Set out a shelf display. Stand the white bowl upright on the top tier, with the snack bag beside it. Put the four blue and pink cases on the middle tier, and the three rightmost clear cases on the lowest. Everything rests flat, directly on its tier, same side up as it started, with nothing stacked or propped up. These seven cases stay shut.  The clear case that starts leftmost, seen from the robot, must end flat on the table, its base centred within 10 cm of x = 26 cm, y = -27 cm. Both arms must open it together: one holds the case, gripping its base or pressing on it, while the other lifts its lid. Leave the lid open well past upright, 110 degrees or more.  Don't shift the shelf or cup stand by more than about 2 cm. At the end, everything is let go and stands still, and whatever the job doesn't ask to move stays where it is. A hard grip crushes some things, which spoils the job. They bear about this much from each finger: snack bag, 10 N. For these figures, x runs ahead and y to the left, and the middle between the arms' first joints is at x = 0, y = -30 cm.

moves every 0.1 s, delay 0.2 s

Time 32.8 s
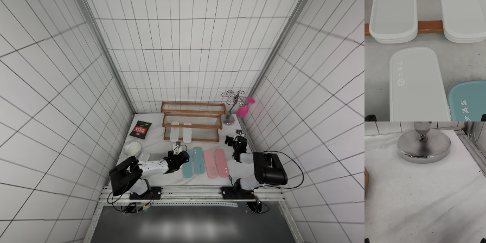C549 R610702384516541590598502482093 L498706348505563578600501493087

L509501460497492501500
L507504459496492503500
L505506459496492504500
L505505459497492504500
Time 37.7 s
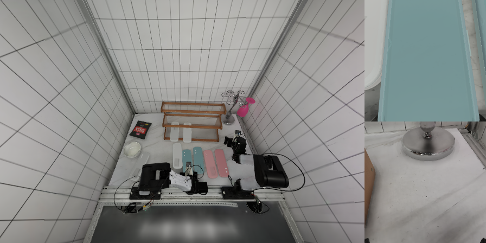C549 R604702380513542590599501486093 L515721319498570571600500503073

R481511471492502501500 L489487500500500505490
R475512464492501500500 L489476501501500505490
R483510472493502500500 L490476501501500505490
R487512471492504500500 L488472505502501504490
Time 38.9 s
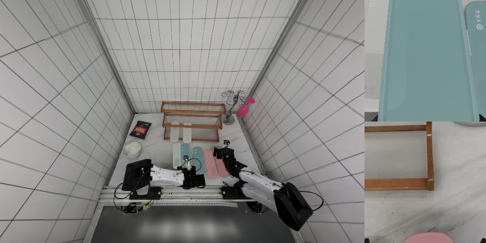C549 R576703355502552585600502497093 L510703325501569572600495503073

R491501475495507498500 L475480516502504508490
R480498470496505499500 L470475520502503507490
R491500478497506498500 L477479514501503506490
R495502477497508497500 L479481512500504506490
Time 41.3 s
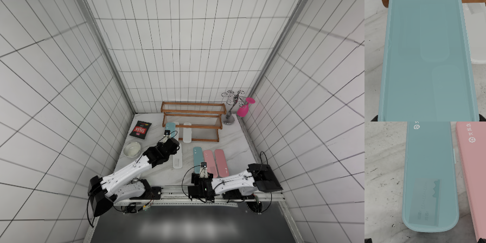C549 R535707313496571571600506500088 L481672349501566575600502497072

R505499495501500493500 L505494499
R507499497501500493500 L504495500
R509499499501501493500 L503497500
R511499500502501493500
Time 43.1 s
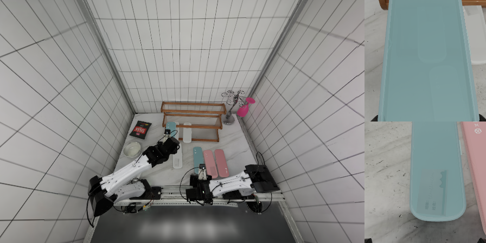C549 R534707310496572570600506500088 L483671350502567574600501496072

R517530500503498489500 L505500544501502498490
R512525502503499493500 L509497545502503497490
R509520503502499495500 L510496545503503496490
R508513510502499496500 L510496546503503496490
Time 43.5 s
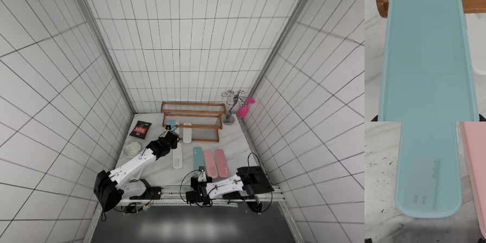C549 R536716310500571570600498501088 L481674362499569572600503498072

R508507517502500496500 L509497546503503497490
R509503521502499495500 L508496545504503497490
R509501525503499494500 L508497546504503497490
R509499526503498494500 L507498547503502497490
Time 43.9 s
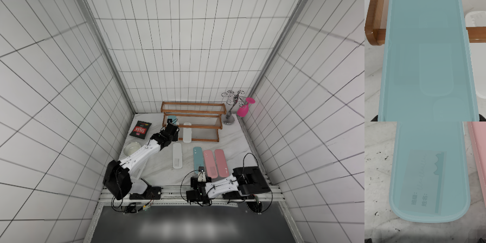C549 R536720312500572570600500501088 L483675376500570572600503497072

R507497525503498495500 L507498543503502497490
R506495528503497495500 L506505537501502498490
R506495531503497495500 L505512530499502498490
R506500523503497495500 L504517522
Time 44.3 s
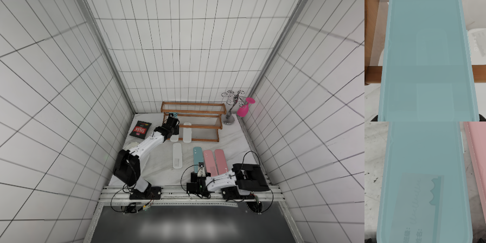C549 R537721320501572570600499500088 L484677388501570571600502496072

R506505513503497495500 L503521515
R505508504503497495500 L502513508
R507510502502498495500 L501511504
R509508502502499494462 L499509503500500499516
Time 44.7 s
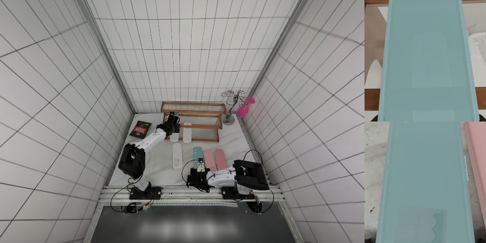C549 R536722326500571570600500500088 L485681394503571570600501495073

R512508501501499493462 L499509502499500499516
R513509500500499493479 L498508502499500499513
R513509499500499492478 L498509501
R511494500501499493478 L497502491
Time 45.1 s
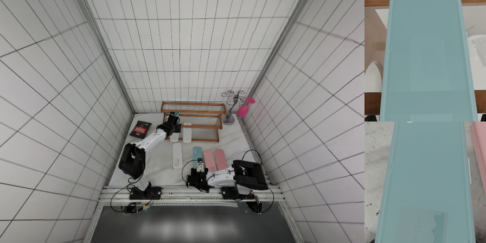C549 R535722326498570572600501501073 L485681394503570571600501495087

R510479500501499493490 L497496481
R508472501502500494490 L496494476
R500461506503500496490 L495487466
R496457510503501496490 L496484460
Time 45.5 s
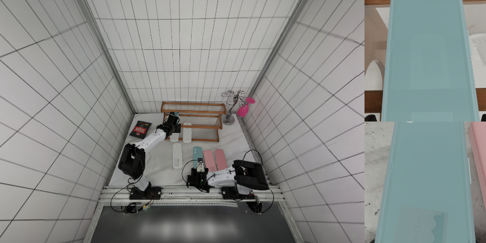C549 R535719326499570571600500502073 L484680392503571571600501495087

R497460512504501495490 L495486460
R496461515503501494490 L489492461499497501500
R495462518503501493490 L483498464498496502500
R491460520503502493490 L480502463498496502500
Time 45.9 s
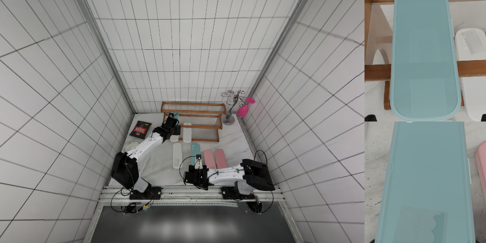C549 R529708328496569572600505501073 L485672382506569572600499492087

R496471515503501493490 L484503473498497502500
R497476514502501492490 L477509479500497502490
R497479516502501490490 L470516483501497503490
R491472520502502491490 L463522483501497503495
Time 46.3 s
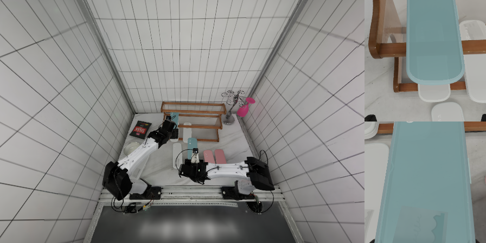C549 R523697333495568573600508500073 L481670374505569573600499493083

R493477516502501493490 L470513490502497502500
R494476515502501492490 L472510495505499501491
R496477516501502490490 L471513495506500500491
R491471520502502491490 L463520492505500501495
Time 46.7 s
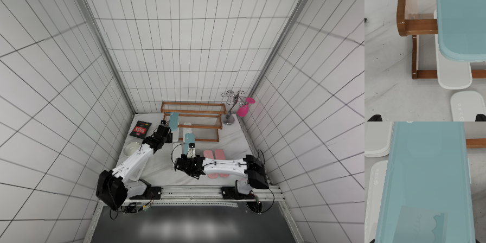C549 R517688338496567574600508499073 L471675369500569573600503497074

R496478516502502492490 L475513494504501500500
R498478515502501491490 L478510496505503500491
R496478516501502490490 L476512496506503500491
R490472521502502490490 L466518493506502501495
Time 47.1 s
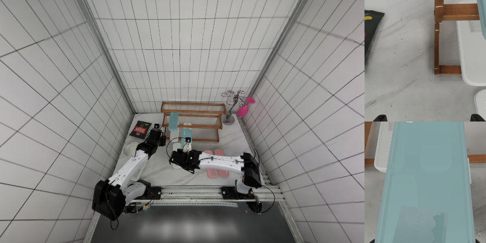C549 R511680343497567574600508497073 L460680367498567575600505499065

R496479516502502491490 L477513495505502501500
R507491508501501490490 L479511496506504501491
R514500503501501489490 L477512496507504500491
R513502503501501490490 L467517493506503501495
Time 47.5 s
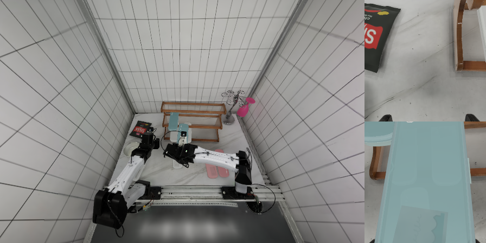C549 R505672347497567575600508496073 L450684364495564577600506501057

R510501503501501492490 L466518492506503501491
R509500504502501493490 L469516494507505501491
R508500504502501494490 L473515495508506501495
R508500504502501494490 L485509498507507501500
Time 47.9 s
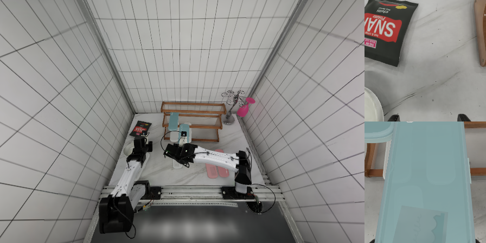C549 R506673347499567574600505496073 L435691361491562578600508506044

R508500504502501494490 L491506500508508501491
R508500504502501494490 L492505500507507501491
R508500504502502494490 L489509498506505501495
R508500504502502494490 L491510497504505500500
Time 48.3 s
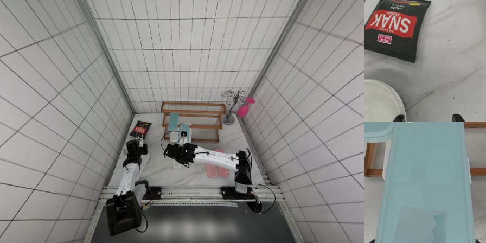C549 R506673347499567574600504497073 L428693359491558581599509504035

R507500504502501495490 L495508498504505500500
R506498505502501496490 L497507499504504500500
R506498505502501496490 L498507499504504500500
R506498504502502496490 L498508498503504499500
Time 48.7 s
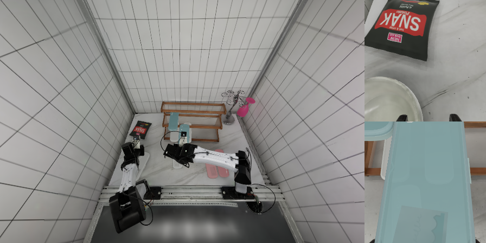C549 R507673347500568574600503497073 L423695359491556582599510504035

R506498503502501496490 L497507497503503499500
R505498503502501496490 L498507497503503499500
R505498503503501496490 L501507498502503499500
R505498503502501496490 L503506498501503499500
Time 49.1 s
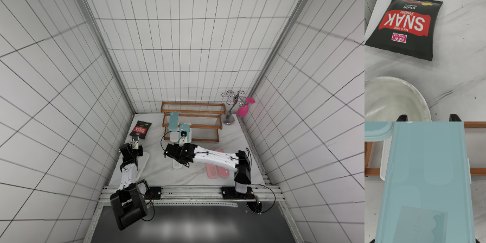C549 R507673347501568574600503496073 L421696358491555583599510504035

R505498503502501496490 L505505499501503499500
R505498503502501496490 L505505498501502499500
R505498503502501496490 L504505498
R505498503503501497490 L504505498
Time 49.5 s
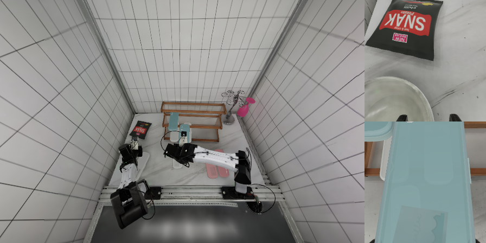C549 R507673347501568574600503496073 L420696358492555583599511503035

R504498503502501497490 L504505498
R504498503502501497490 L504505498
R505499503502501497490 L504505498
R504498503502501497490 L504504498
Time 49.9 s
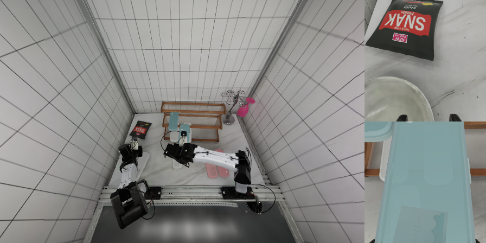C549 R507673347501567574600503496073 L420697358492554583599511503035

R504498503502501497490 L503502499
R504498503502501497490
R504498503502501497490
R504498503502501497490
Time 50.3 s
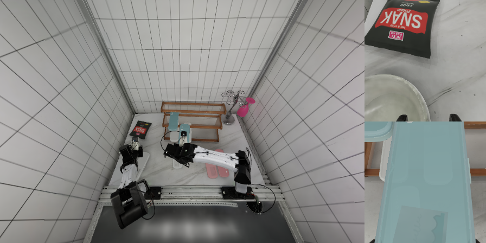C549 R507673347501568574600502496073 L421698358493554584599510502035

R503498503502501498490
R503499502
R503499502
R503499502
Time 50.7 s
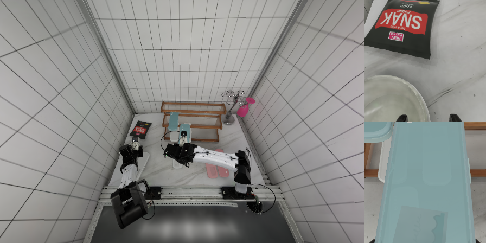C549 R507673348502567574600501496073 L421698358493554584600510501035

R503499502
R503499502
R503499502
R503499502
R502499502
R502500501
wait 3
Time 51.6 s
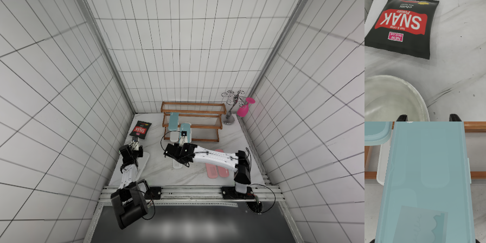C549 R508672348503566575600501496073 L421698358493554584600510501035

R501502515 L496504505
R502503530501500499490 L494507511
R502504539 L492510514
R498504542 L493512513
R494504541502497502490 L494509513503500502500
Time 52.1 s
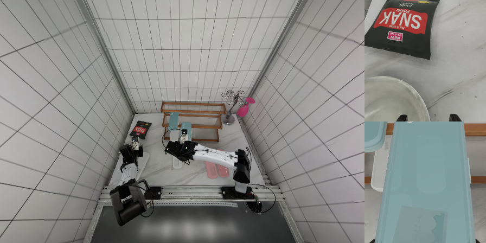C549 R511673356507565575600498493073 L421701359494556583600508501035

R490502539502496503490 L495509512503500502500
R489501540501496504490 L497512508502500501495
R488502542501495504490 L498511506502500501495
R487502540501495505490 L498510504
